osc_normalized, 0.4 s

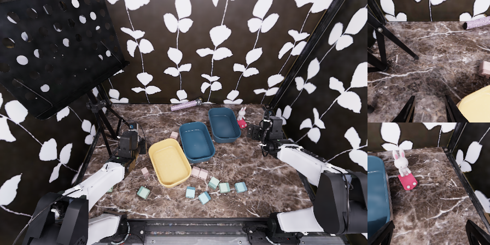R 420 -342 152, 76 -28 -58, -26 -96 11, 94. L 365 284 126, 81 10 -58, 9 -99 -5, 41. Camera -59 59 789, 64 -1 -77, 0 -100 1

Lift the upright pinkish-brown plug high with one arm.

[0.000, 0.000, 0.000, 0.000, 0.000, 0.000, -1.00, -0.272, -0.133, 0.002, -0.145, 0.326, 0.251, 0.15]
